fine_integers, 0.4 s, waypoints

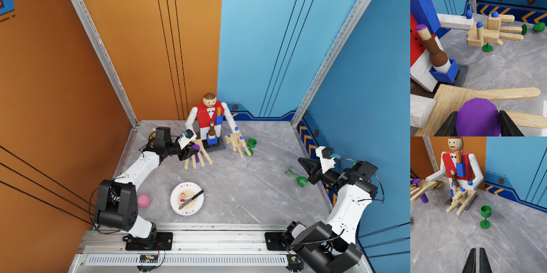R 251 -340 283, 80 55 -24, 57 -82 0, 5. L 373 114 206, 39 -79 -47, -90 -42 -3, 46. Camera -123 55 885, 64 1 -77, 0 -100 -1
25059,-33953,28328,-21218,-6583,-16545,504,37298,11357,20632,19406,-12597,11977,4629

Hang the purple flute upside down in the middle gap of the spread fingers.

25059,-33953,28328,-21218,-6583,-16545,536,37454,11387,19771,19511,-12449,11652,36
